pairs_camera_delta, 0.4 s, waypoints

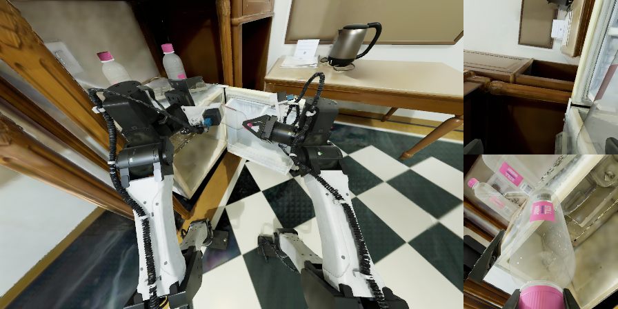R 52 -94 415, -85 -32 43, 43 6 90, 29. L -76 -161 367, 57 -68 47, 21 67 71, 94. Camera 722, -6 -66 -75

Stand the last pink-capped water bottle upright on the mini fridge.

R: position x=+11 y=-24 z=+1 rotation rx=-13.1 ry=-2.5 rz=+4.4 grip=-29 | L: position x=+6 y=+18 z=+26 rotation rx=+0.2 ry=-3.0 rz=+5.7 grip=+1
